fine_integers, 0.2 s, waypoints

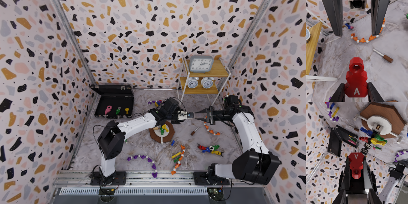R 283 -217 255, 31 79 -53, -87 1 -50, 29. L 310 -152 212, 32 -79 -52, -85 0 -52, 33. Camera -129 62 879, 64 -2 -77, 0 -100 2
28255,-21674,25499,-16931,13128,3360,2915,31000,-15186,21151,15319,-20215,13706,3264

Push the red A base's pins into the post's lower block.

28258,-21701,25500,-16938,13143,3344,2976,30817,-15094,21368,15280,-20229,13731,0
